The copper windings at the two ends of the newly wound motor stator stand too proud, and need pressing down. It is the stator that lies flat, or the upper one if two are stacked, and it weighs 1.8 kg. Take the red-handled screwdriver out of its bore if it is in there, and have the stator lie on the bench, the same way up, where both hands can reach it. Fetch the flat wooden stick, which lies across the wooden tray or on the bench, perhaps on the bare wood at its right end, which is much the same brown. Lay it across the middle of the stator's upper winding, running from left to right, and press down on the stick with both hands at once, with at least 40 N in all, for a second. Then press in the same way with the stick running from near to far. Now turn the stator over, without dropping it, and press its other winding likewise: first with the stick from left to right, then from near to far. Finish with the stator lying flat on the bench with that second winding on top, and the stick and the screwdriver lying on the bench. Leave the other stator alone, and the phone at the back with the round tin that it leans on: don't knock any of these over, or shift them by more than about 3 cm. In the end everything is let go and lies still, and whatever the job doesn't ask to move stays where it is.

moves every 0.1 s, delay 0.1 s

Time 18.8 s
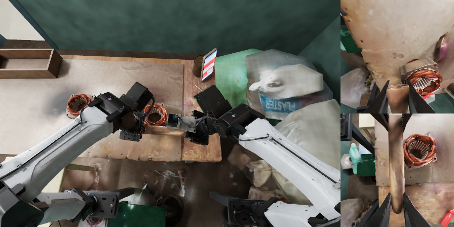C569 R511654289448585504511502599025 L470660293505600508513491599034

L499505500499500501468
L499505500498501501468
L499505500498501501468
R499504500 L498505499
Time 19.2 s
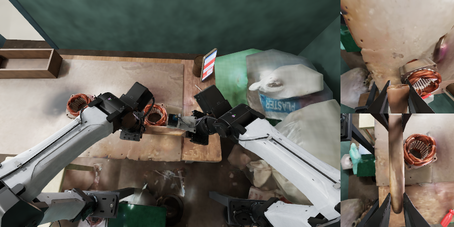C569 R511654289448585504511502599025 L470660293505599508512491599032

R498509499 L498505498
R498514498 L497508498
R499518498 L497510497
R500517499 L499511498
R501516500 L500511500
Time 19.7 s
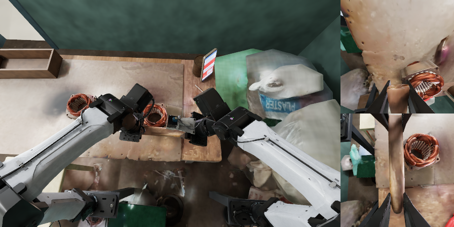C569 R510656289446584504511502599025 L469662292504600508512492599032

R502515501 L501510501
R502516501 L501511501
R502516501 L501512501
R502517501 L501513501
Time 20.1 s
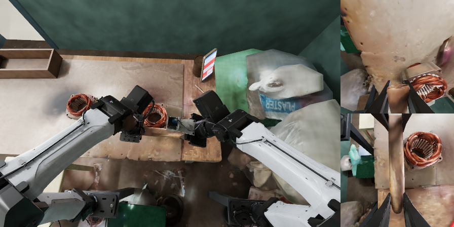C569 R510658288445584505511502599025 L469663292504600508512491599032

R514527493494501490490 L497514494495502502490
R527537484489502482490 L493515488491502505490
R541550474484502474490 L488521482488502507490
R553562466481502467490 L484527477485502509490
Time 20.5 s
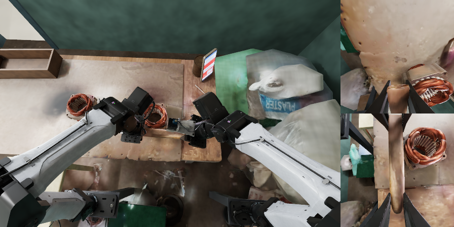C569 R511661288447584503512504599025 L470666291504600506512494599032

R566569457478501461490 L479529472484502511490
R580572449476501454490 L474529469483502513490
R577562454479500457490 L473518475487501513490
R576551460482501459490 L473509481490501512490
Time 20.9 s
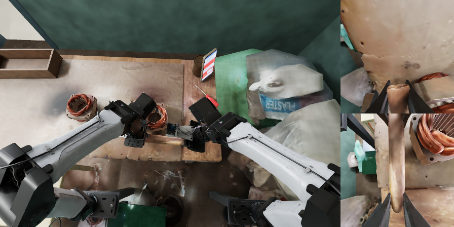C569 R512669283452587494511513599025 L471675286503600495513504599032

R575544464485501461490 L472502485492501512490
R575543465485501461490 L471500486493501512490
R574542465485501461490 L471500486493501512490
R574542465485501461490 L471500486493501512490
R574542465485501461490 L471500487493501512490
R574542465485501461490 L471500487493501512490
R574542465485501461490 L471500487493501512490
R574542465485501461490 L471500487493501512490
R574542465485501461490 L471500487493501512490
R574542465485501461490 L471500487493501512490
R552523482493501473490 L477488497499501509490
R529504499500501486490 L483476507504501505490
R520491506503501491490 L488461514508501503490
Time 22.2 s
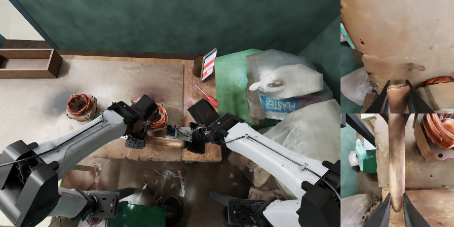C569 R512671282453588493511514598025 L471676286503600494513506599032

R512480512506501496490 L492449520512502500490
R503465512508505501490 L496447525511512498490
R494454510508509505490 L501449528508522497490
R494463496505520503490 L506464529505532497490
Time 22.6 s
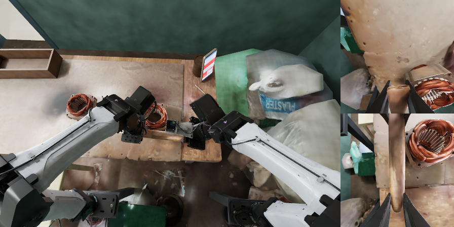C569 R511660286449586503513504599025 L470663292502600504515496599032

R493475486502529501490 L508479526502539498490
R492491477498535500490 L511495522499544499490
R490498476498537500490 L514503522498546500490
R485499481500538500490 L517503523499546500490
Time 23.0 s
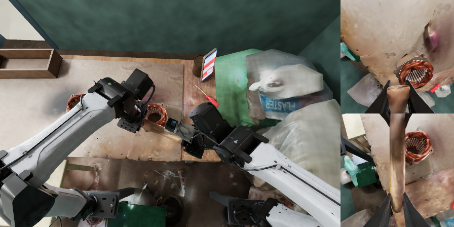C569 R509652282452585520542502591025 L472656299506600505544493590032

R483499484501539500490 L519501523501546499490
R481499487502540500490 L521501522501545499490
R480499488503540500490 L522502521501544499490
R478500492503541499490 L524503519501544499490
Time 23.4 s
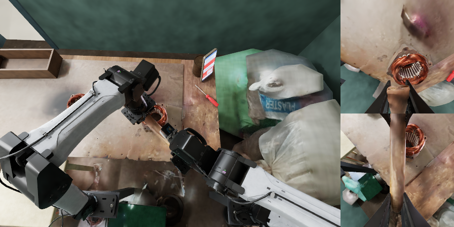C569 R504652275463586536573503568025 L477656305507600500575495566032

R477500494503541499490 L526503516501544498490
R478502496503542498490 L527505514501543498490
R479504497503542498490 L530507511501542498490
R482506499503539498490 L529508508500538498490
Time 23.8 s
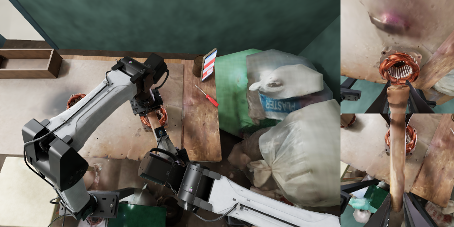C569 R496652271480586547594503533025 L482656310506600497595495531032

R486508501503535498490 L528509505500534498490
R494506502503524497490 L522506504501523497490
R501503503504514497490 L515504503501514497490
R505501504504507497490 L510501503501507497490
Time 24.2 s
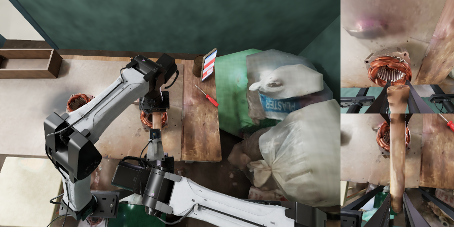C569 R489654270495586550600504504025 L488659311505600494600495502032

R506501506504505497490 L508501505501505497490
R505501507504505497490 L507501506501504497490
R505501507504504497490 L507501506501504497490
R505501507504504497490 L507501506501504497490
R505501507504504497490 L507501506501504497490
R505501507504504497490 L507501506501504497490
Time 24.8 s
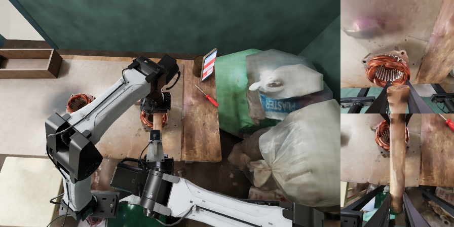C569 R490654269495586550600504503025 L489659310505600494600495500032

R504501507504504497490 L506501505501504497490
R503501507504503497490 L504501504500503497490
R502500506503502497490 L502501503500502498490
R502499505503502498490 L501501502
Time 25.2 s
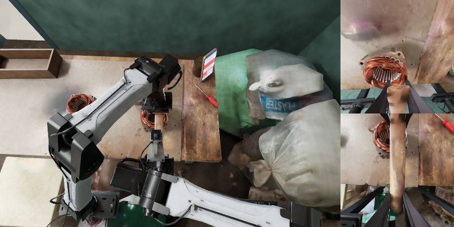C569 R490655270497586551600503500025 L490659311506600495600494498032

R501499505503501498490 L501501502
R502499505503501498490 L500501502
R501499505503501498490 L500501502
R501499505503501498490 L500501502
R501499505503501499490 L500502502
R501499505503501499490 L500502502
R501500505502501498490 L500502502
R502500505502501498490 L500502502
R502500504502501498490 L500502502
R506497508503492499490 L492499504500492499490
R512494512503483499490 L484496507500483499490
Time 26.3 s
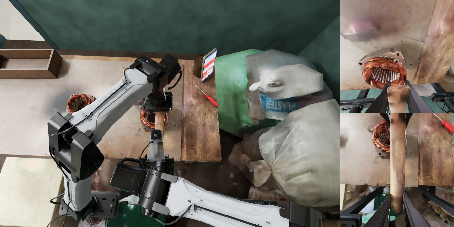C569 R490655270498586551600502500025 L491659311506600495600494497032

R517493518502471499490 L474495509499471499490
R517490522501462500490 L466494508499463499490
R515488529502457501490 L460491507500458500490
R514488534503456501490 L458488507501457501490
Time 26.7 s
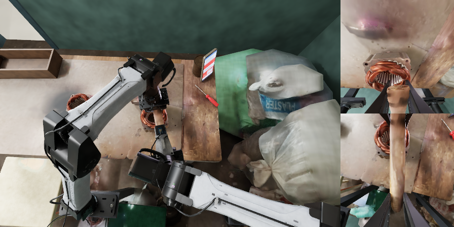C569 R496655274486587548597501526025 L486660314509599495597492523032

R511489540504455502490 L458488506502457502490
R510491542504455502490 L460489504502456502490
R507494544503455503490 L462492499502456503490
R506495545503455503490 L466492495501456503490
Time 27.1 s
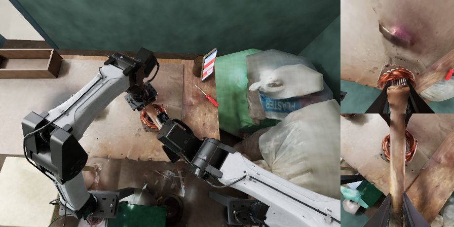C569 R502654285468587537577502564025 L476659317511599499578491562032

R503496547503454504490 L468494492501456504490
R500498549503454504490 L469495491501455504490
R498499543502458504490 L475496487501459504490
R498500536502462504490 L480497485500462504490
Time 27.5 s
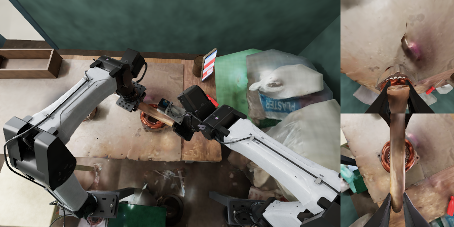C569 R504655299455587519543503590025 L468660318510599504545492589032

R499499522502474504490 L487496485500474504490
R498499510501484504490 L492496487500484504490
R498498502501491503490 L494496487499491503490
R497498501501494503490 L494496489499494503490
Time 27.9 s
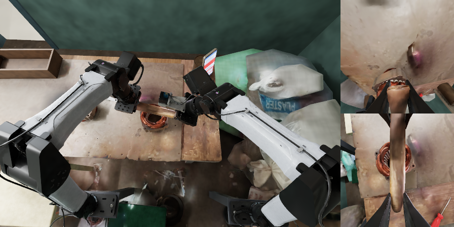C569 R505655307450586509523503597025 L465660316508599507525492597032

R495498501501494503490 L493496490499494503490
R495498501501495503490 L493496490499495503490
R495498501501495503490 L493496490499495503490
R495498501501495503490 L493496490499495503490
R495498501501495503490 L493496490499495503490
R495498501501495503490 L493496490499495503490
R496498501501495503490 L494496491499495503490
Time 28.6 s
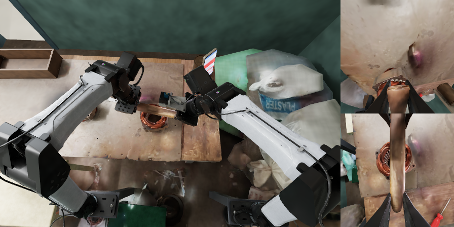C569 R505655307450586509521502598025 L465660316508599507523492597032

R497498501501496502490 L495498493499496502490
R498499501 L497500495
L498501496
L499501497
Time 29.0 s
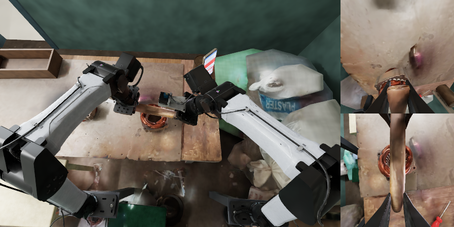C569 R504655307448585507518502598025 L464659314506600507521492597032

L499501497
L499501497
L499501497
L499501497
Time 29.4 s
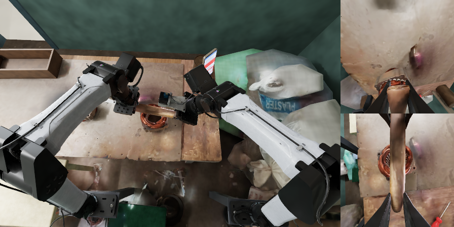C569 R504655307448585507517502598025 L464658314506600508520492598032

L499501497
L499501497
L499501497
L499501497
L499501497
R499502500500498500490 L498504494499498500490
R498505500500496500490 L497506491499496500490
R498507500500495500490 L496509489499495500490
R498508500501496500490 L497509491499495500490
R499508501 L499509494
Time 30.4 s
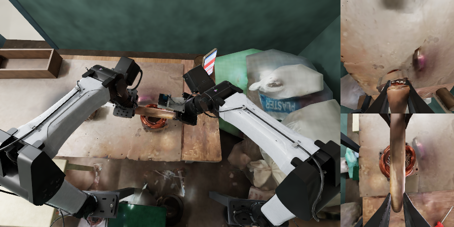C569 R504657306448585504512503599025 L463660312505600507515492599032

R500508501501499500490 L499509496
R500509502 L500510498
R500510502 L500511499
R500511501 L500511499
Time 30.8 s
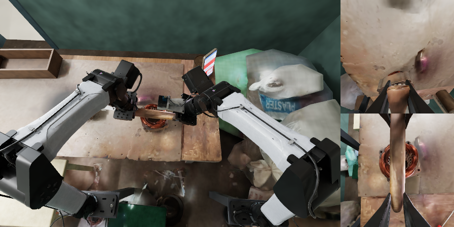C569 R503658306448585503510503599025 L463662311505600507512492599032

R500511501 L500512499
R500512501 L500512500
R500512501 L500512500
R512526493495503493490 L497516494495501503490
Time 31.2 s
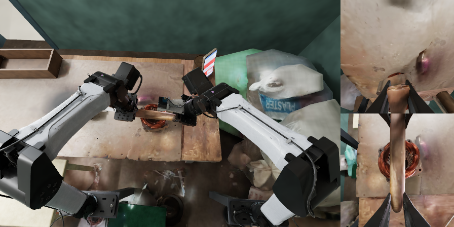C569 R503660306448585503509503600025 L463664310505600508512492599032

R524541484489504485490 L494521487491501505490
R538559473484504476490 L491531480486501507490
R552577462478505468490 L488541473482502508490
R565590451474504461490 L485550465478502510490
R579604440469504454490 L481559458474502512490
R578601441470504455490 L482557459474502512490
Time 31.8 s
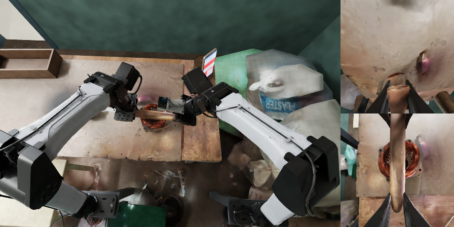C569 R503660306448585502509503600025 L463664310506600507511492599032

R577597441471504455490 L482554460475502512490
R577597441471504455490 L483551461476502511490
R577596441471504455490 L483551461476502511490
R577596442471504455490 L483551461476502511490
R578596442471504455490 L483551461476502512490
R577596442471504455490 L482551461476502512490
R577596441471504455490 L482551461476502512490
R577596441471504455490 L482551461476502511490
R578596442471504455490 L482551461476502512490
R578596442471504455490 L483551461476502512490
R577596441471504455490 L482551461476502512490
R555573459479504468490 L487536472483502509490
R534550477487504480490 L493522484490502506490
R527537483490504484490 L495510490493502505490
R520530487491504488490 L497501494495502504490
R510509492496504494490 L500486503498509503490
R500486499500505500490 L502471512500517501490
R499479493502516500490 L507473520501527500490
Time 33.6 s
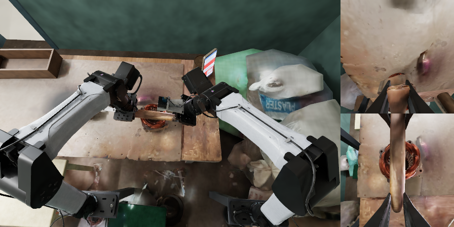C569 R503659306446584501509504599025 L462663310503600506512494599032

R501475486502526498490 L512479523501536498490
R501486474499534497490 L516491521499542497490
R497495471498537497490 L517500520498545498490
R492501473498539498490 L518505520498546499490
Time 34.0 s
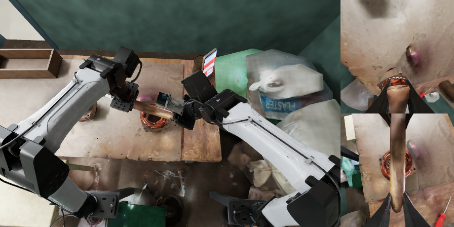C569 R502652303448584516532502595025 L463655317505600507535492593032

R489502476499540498490 L520505521499545499490
R488502478500540498490 L522505520500545499490
R488501480501541499490 L524505519500544498490
R487503482502542499490 L528506516500544498490
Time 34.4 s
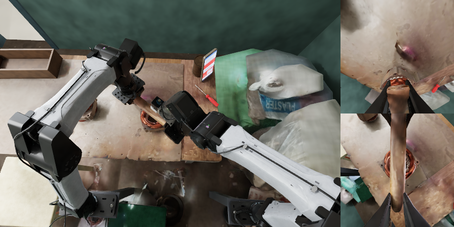C569 R497652296459585532565503576025 L466655323506600503568494574032

R487504484502542499490 L531508514499543498490
R485505488502542499490 L531510512499542498490
R484507490502542498490 L530512510498541498490
R486508491502538498490 L529513506498537498490
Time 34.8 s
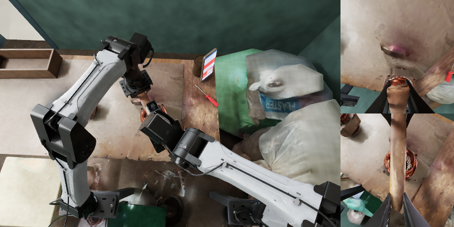C569 R491652291474585545589503546025 L473656328506600500590494542032

R490509493502535498490 L529513503498533498490
R499507494502524498490 L524511500498522497490
R505505497502516497490 L519509499498514497490
R509503498502509497490 L514507499498507497490
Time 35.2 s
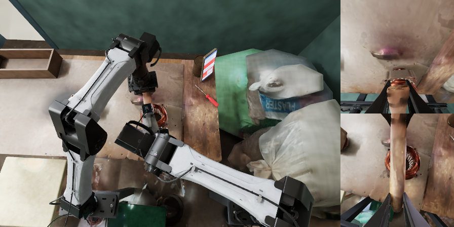C569 R485654289487586550598504519025 L478658330505600498599495516032

R509503500503507497490 L511506500499505497490
R509504502503506497490 L509506501499504497490
R509504502503505497490 L509506501499504497490
R508504502503505497490 L509506502499504497490
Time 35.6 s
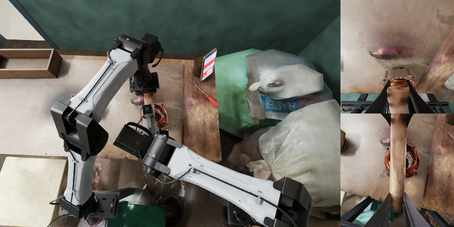C569 R485654288488586550598504517025 L478658329506600497599495514032

R508504502503505497490 L509506502499504497490
R508504502503505497490 L509506502499504497490
R508504502503505497490 L509506502499504497490
R508504502503505497490 L509506502499504497490
R508503502503505497490 L508506501499503497490
R507503501503504498490 L505505501499502497490
R505501501503503498490 L503504500
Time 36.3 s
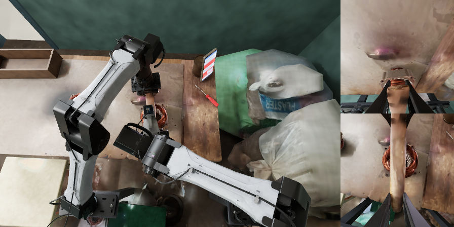C569 R486654288490586550599503515025 L480658329507600497599494511032

R504501502502502499490 L501504500
R504500502 L501504499
R503500502 L500504499
R503500502 L500504499
R503500502 L500504499
R503500502 L500504499
R503500502 L500504499
R503500502 L500504499
R503500501 L499504499
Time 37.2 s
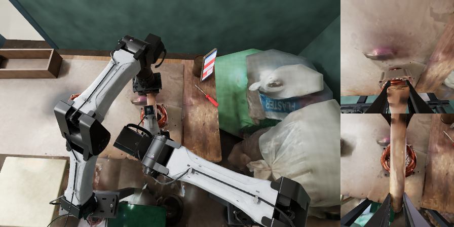C569 R486655288491586551599502514025 L481658329508600498599493510032

R502500501 L499504499
L498504498
L497504498
L497504498
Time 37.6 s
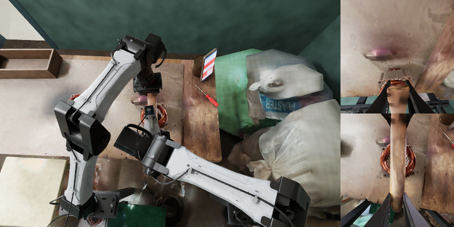C569 R486655289492585552599501514025 L482658330508600498599492510032

R501503500 L497508498
R501507500 L497512498
R501511500 L497515498
R500511501 L496515498
R499510502 L495512499
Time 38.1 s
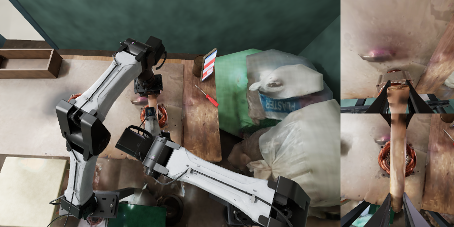C569 R487658288492585552599501513025 L483662329509600497599491510032

R499508502 L494510500
R498506503 L494507500
R498506503 L493507500
R498509503 L493510500
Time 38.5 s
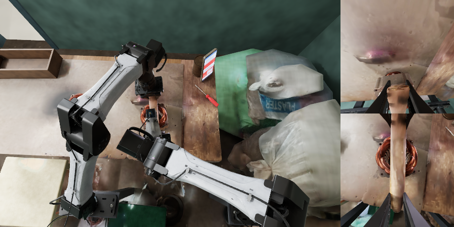C569 R487660288493585552599500513025 L483664329510599496599490510032

R498511503 L493513500
R507526491493499495490 L491522497495500505490
R516540480485498489490 L488532494491500508490
R529559468477498482490 L484547490488500511490
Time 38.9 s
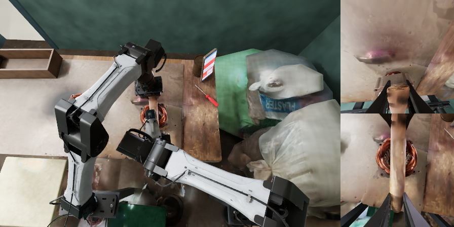C569 R487660288493584553599500513025 L483664329511599497599490509032

R541577457470497476490 L480561486485499513490
R553591445464497470490 L476574481483499516490
R566605433457497464490 L473587476479500518490
R564600434458498466490 L474584477480500518490
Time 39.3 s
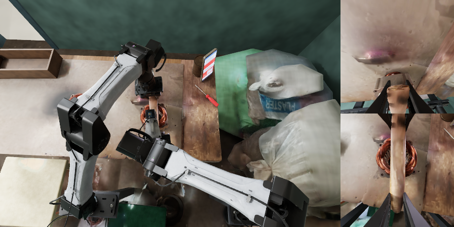C569 R487660288493584553599500513025 L483665329511599495599489509032

R565599435458498466490 L473580478482500519490
R564599434458498466490 L473575479483500518490
R564599434458498466490 L473575479483500518490
R564599434458498466490 L472575479483500518490
R564599435458498466490 L473575479483500518490
R565599435458498466490 L473575478483500518490
R564599435458498466490 L473575478483500518490
R564599434458498466490 L473575478483500518490
R564599434458498466490 L473575478483500518490
R564599434458498466490 L473575478483500518490
R564599435458498466490 L473575478483500518490
R545575454469498476490 L479554486489500514490
R525551472480497485490 L485532493494499510490
R509521488490498494490 L489514498498499507490
R495495504500499503490 L493493502503499503490
R496498503 L492495501502499504525
R497500501 L492496501502499504525
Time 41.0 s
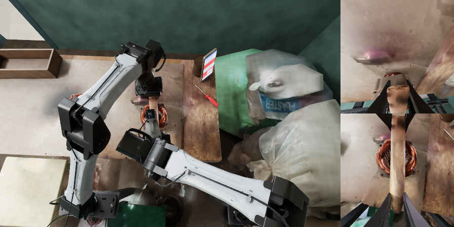C569 R487659288493584553599500513025 L483665329512599494599489510033

R498501501 L492496501502499504522
L492496502502498503500
L493496503503498503500
L493496503503498504500
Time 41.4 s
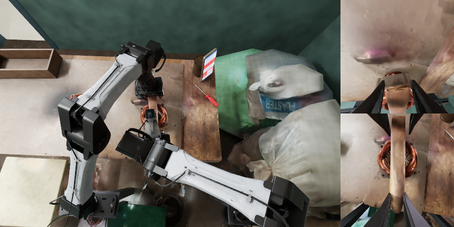C569 R486659288492584554599501513025 L483665328511599493599489509055

L493480503506498504500
L492463504510497505500
R513489498 L491446499515497505500
R526477496 L490431495521496505500
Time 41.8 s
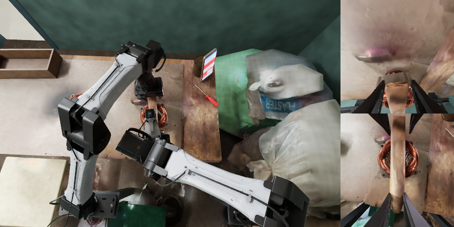C569 R486659288492584553599502513025 L483663328510599494599490509055

R553478494 L490442494519496504500
R573479493 L491463497514495504500
R581485494 L493488503508494504500
R577489496502499503490 L494504505504494505500
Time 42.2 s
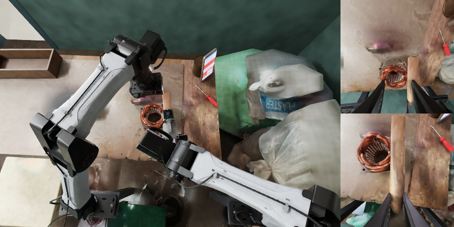C569 R505657286495586550599499512025 L483647323511599507599489506055

R563509496503502503490 L495504504504494505500
R553528496503505503490 L497503504504494504500
R534538497503506503490 L499503502504494504500
R521537499503506504490 L500502501504494504500
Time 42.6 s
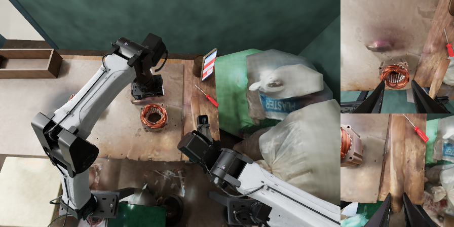C569 R530664282500587550600497506025 L483649322509599505599490508055

R503522505505504506490 L501502500505494504500
R494513509506503507490 L501501500505493504500
R490509510506503507490 L501500499505493503500
R493509508504502505490 L502497499506493503500
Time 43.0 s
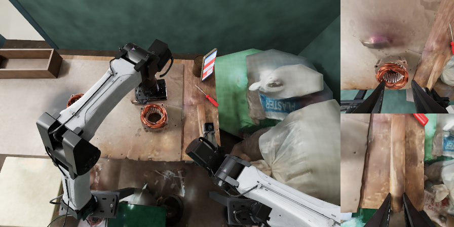C569 R535674281500587550600498503025 L486652319508600503599492510055

R495509506503502503490 L502497499506493503500
R496507505503502503490 L503495499507493503500
R497504505503502503528 L503494499507493502500
R498501504502502502528 L502493498507492502500
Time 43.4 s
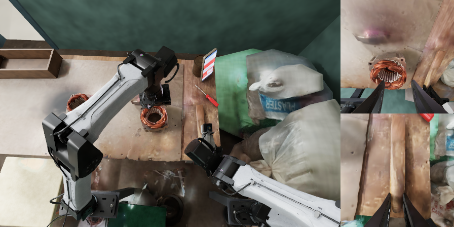C569 R534678282499586551600500503027 L489655316506600501599494512055

R498498504502501502523 L501492499507492502500
R499499503 L501492500507493502500
R503479503499501502500 L501492501507493502500
R508460503497501503500 L500493501507493502500
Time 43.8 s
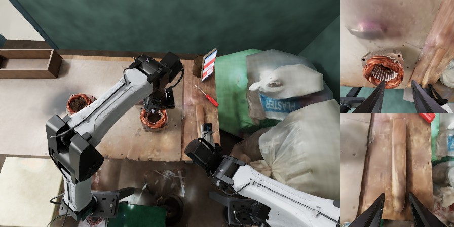C569 R533678282498585552600501502052 L492656312506600501599494514055

R514453507486499511500 L500492501507493502500
R518456511476496519500 L499492502507494502500
R523472507466492523500 L498491503507494502500
R520483497461486526500 L497491504507494502500
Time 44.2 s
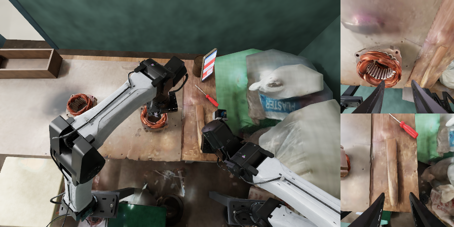C569 R541665290490589544599514494052 L494658310505600500599495516055

R509487489463483526500 L497491504507494502500
R502487486467483526500 L497491504507495502500
R493489482477485519500 L496491505508495502500
R488490481486488514500 L495490507508496502500
